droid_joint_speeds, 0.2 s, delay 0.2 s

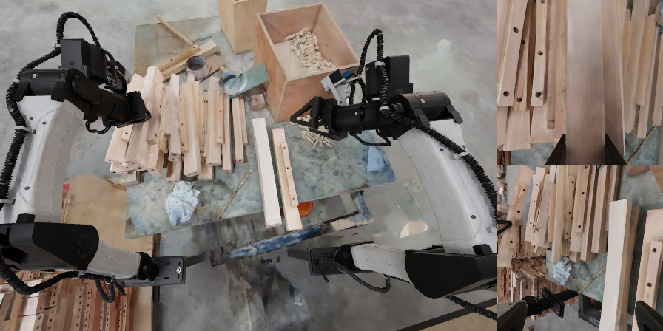R joints 6 87 89 -61 -41 19, 339 -157 280, 32 69 -65, 11 -71 -70, 94. L joints 0 101 105 -70 8 -10, 408 275 235, 40 -14 -91, 9 -98 19, 28. Camera 57 12 735, 36 -4 -93, -5 -100 2

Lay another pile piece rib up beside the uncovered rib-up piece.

[0.17, 0.03, 0.01, 0.14, 0.10, 0.22, 0.00, -0.27, -0.31, -0.38, 0.32, 0.04, -0.44, 1.00]
